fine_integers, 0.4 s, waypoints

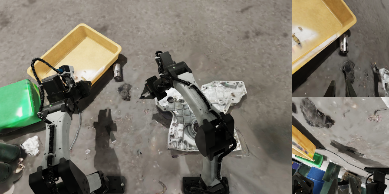R 374 45 155, -10 63 -77, -78 -53 -33, 16. L 414 298 187, 75 -26 -61, 10 -87 49, 15. Camera 63 36 885, 38 0 -92, 1 -100 0
37359,4470,15519,-22872,10606,5118,1568,41417,29793,18713,24597,4116,10804,1477

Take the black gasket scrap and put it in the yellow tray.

38596,11166,16577,-21353,8338,5315,0,37608,24172,19717,24459,4138,10791,1422
